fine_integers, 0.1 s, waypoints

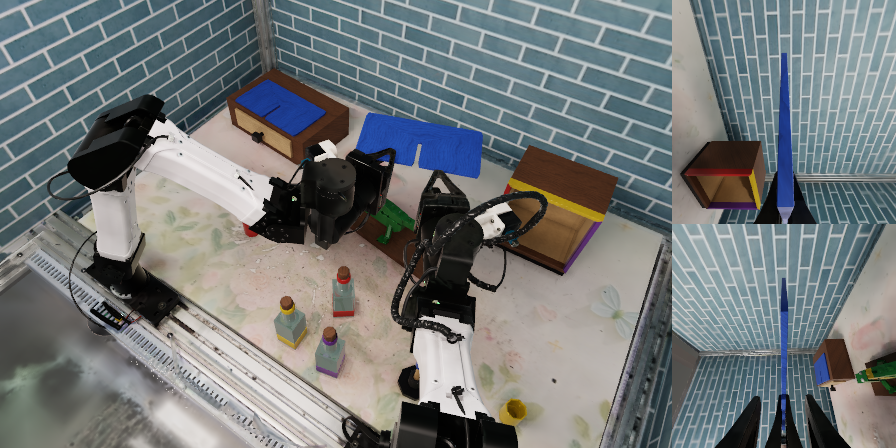R 344 -141 274, 86 50 -1, -1 0 -100, 36. L 359 -43 274, 100 0 -2, 2 -2 100, 5. Camera -164 -296 817, 51 35 -78, 57 -82 0
34407,-14060,27398,-14176,8158,-8091,3556,35923,-4346,27388,12369,12197,12149,493

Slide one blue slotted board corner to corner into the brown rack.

34407,-14060,27398,-14219,8153,-8012,3458,35844,-4401,27382,11982,12270,12073,0
